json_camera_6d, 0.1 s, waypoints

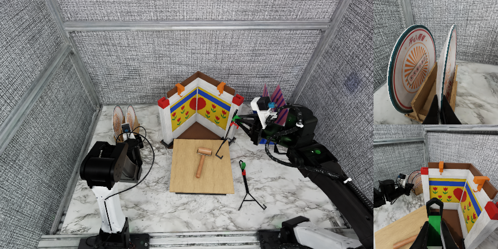R 181 -15 694, -77 -35 54, 63 -59 50, 16. L -277 42 970, -35 -62 70, 94 -26 24, 5. Camera 873, 0 -65 -76
{"right": {"position": [0.181, -0.015, 0.694], "rotation": [-0.143, -0.724, -0.675, 0.626, -0.594, 0.505], "gripper": 0.016}, "left": {"position": [-0.277, 0.042, 0.970], "rotation": [-0.038, -0.741, -0.671, 0.936, -0.262, 0.235], "gripper": 0.005}}

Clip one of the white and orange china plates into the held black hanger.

{"right": {"position": [0.181, -0.016, 0.693], "rotation": [-0.142, -0.723, -0.676, 0.626, -0.595, 0.504], "gripper": 0.000}, "left": {"position": [-0.277, 0.019, 0.944], "rotation": [-0.050, -0.682, -0.730, 0.936, -0.287, 0.203], "gripper": 0.000}}
